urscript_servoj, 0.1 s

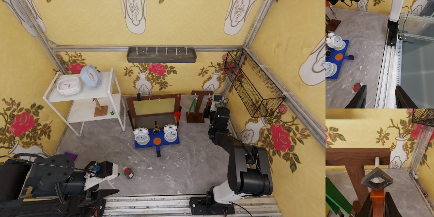R joints -8 92 45 37 -5 0, 476 -355 200, 98 -4 -17, -4 -100 -1, 16. L joints -78 49 75 -66 3 0, 40 82 320, 12 -76 -64, -98 -17 2, 45. Camera -63 -63 801, 65 -2 -76, -2 -100 1
servoj([-0.1415, 1.6058, 0.7848, 0.6392, -0.0959, -0.0038]) # right
rq_move(211) # right
servoj([-1.3682, 0.8608, 1.3003, -1.1441, 0.0465, 0.0038]) # left
rq_move(132) # left

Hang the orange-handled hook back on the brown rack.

servoj([-0.1349, 1.6844, 0.8379, 0.6749, -0.0951, -0.0030]) # right
rq_move(255) # right
rq_move(131) # left
